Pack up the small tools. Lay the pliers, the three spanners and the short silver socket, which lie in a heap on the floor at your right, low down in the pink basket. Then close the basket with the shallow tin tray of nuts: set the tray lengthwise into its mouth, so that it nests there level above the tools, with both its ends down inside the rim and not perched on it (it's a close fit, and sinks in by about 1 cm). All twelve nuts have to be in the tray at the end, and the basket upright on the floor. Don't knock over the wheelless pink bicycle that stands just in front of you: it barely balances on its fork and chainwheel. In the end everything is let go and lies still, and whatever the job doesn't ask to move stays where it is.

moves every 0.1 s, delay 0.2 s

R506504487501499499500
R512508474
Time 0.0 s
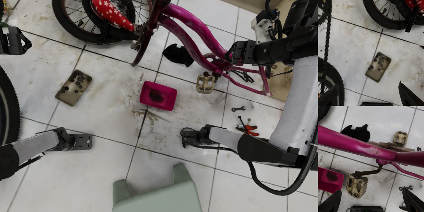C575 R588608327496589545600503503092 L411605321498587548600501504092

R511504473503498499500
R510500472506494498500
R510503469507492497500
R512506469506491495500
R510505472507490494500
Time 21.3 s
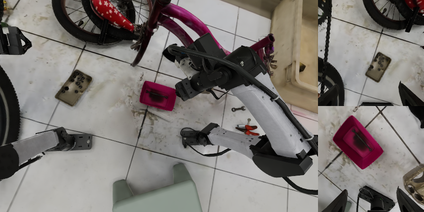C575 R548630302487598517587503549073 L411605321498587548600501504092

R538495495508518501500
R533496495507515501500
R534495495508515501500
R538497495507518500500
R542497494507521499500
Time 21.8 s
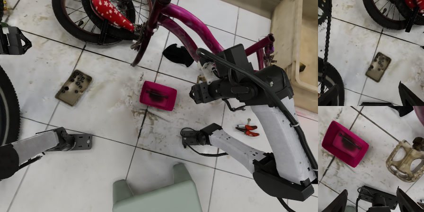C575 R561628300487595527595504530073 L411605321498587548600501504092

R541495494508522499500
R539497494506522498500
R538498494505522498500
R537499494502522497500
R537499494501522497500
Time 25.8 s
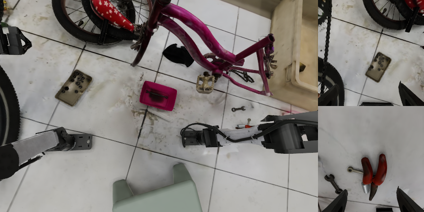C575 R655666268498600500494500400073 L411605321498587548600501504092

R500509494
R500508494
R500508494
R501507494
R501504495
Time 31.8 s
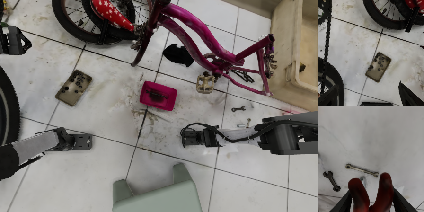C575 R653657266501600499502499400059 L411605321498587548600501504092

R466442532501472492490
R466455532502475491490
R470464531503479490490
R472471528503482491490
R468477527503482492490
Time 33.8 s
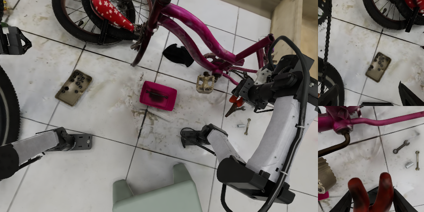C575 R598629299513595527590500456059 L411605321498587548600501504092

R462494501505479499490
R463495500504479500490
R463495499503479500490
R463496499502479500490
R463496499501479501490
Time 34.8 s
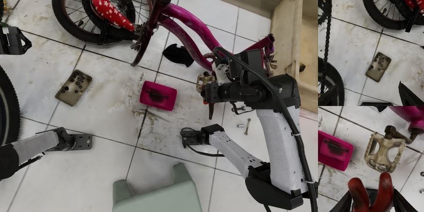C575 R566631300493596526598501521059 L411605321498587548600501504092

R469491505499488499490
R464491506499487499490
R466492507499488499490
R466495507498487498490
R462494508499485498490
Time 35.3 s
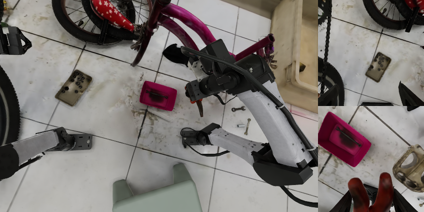C575 R552634302494599514591500541059 L411605321498587548600501504092

R466494508500487498490
R465497508500486498490
R463498510500484499490
R463498510501484499490
R462503509501483500490
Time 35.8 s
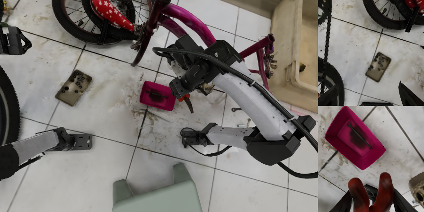C575 R537638304499600504582498558059 L411605321498587548600501504092

R460505508502482501490
R458508508502481501490
R469502505502485501490
R472506503503485503490
R470511503504483504490
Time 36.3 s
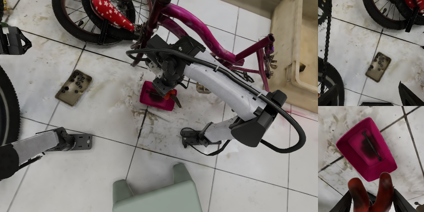C575 R526645307502600501570498571059 L411605321498587548600501504092

R467519501503481503490
R479516496501485500490
R489518496500488500490
R493517498501490501490
R493519499501490501490
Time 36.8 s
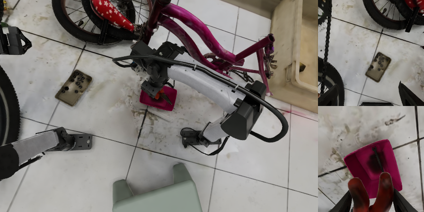C575 R516653309498600504558498581059 L411605321498587548600501504092

R495518498500491500490
R495511497500493500490
R497507498500495500490
R497506498500497501490
R498506499
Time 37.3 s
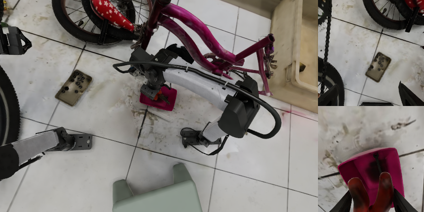C575 R515661310498600504552498585059 L411605321498587548600501504092

R499506499
R498505499
R498505500
R499504500
hold
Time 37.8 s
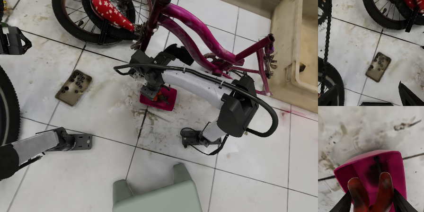C575 R515665310498600504551498586059 L411605321498587548600501504092

hold
R498497500
R498497500
R498497500
R498497500
R498497500
R498497500
R498497500
R498497500
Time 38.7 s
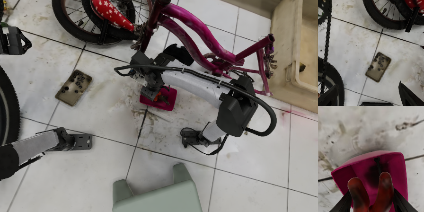C575 R515666310498600504550497587059 L411605321498587548600501504092

R498497500
R498498500
R498498500
R499498500
R499498500
R498498500
R499498500
R499498500
R499498500
R499498500
R499498500
R499498500
R499498500
R499498500
R499498500
R499508500
R499516500500501500490
R502519497
R505521495498502497490
R505522496498502497490
R505522496498502497490
R506522495497502496490
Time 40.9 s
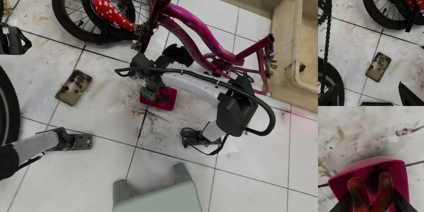C575 R514670311494600507550497586059 L411605321498587548600501504092

R506519495497502496490
R506518496497502496490
R505518496497502497490
R505520496497502497490
R506519495497501496490
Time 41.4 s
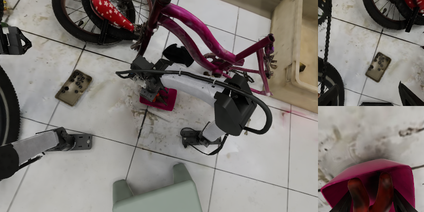C575 R514673311494600507550497586059 L411605321498587548600501504092

R506516495497501496514
R506513496497501496510
R505512496497502497508
R505512496497502497500
R505512496497501497500
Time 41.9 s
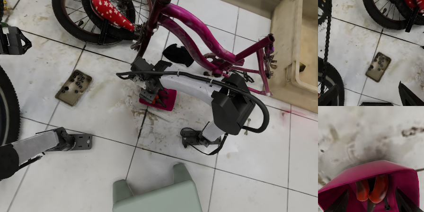C575 R514675311495600507550497586069 L411605321498587548600501504092

R505512495497501497500
R505512495497501497500
R505512495497501496500
R506512495497501496500
R506512495497502496500
R506512495497502496500
R506512495497502496500
R506512496497502496500
R506512496497502496500
R506511496497501497500
R505510496498501497500
R505510496498501497500
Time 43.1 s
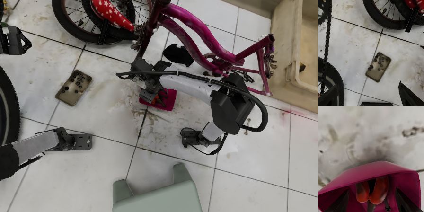C575 R514675311495600506550497586069 L411605321498587548600501504092

R505510496498501497500
R505509496498501497500
R505509496498501497500
R504508497498501497500
R504507498
R504506498
R503505498
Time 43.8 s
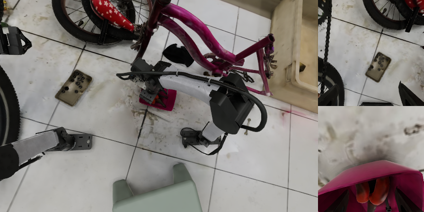C575 R515676310496600506551497586069 L411605321498587548600501504092

R503505498
R503505498
R503505498
R503505498
R503504498
R503503499
R502502499
R502501499
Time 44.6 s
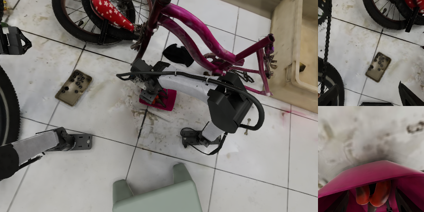C575 R515677310497600505551497586069 L411605321498587548600501504092

R495479505503500503500
R487456511506500507500
R485437513508502509500
R484424514509503511500
R494423508507507509500
R502428503505510507500
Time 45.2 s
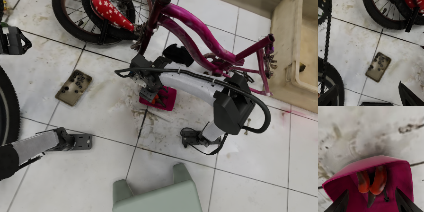C575 R514665311495600506552497585069 L411605321498587548600501504092

R516432497504512505500
R525434494504513505500
R531444495505513506460
R531455496506512506460
R532464495505510505478
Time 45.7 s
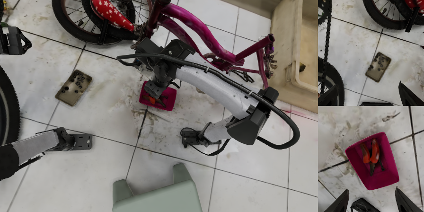C575 R523642306496600506563498578047 L411605321498587548600501504092

R523473496504507504494
R527479496505507505500
R533483494505508505500
R535486492505508504500
R536487492506509504500
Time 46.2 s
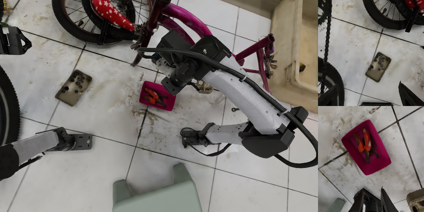C575 R536632304492599512573498568024 L411605321498587548600501504092

R539490492507509504500
R533492493506508503500
R534492494507507503500
R538495495507507502500
R535496495507505502500
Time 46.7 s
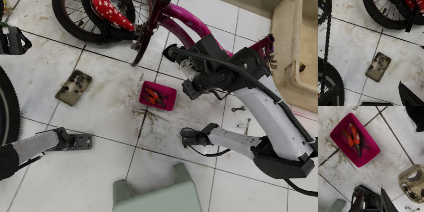C575 R549628302489597519581498558024 L411605321498587548600501504092

R535495495508505501500
R538497495508506499500
R528498496506504499500
R527499496505504498500
R531500497504506497500
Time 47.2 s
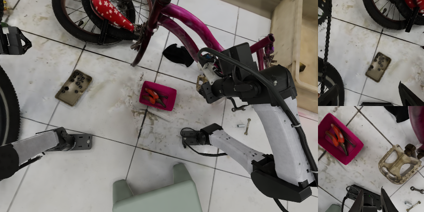C575 R564627301491595530589494545024 L411605321498587548600501504092

R536500496504508496500
R536498495505508496500
R535499495503507495500
R534500495501507495500
R534500495500507495500
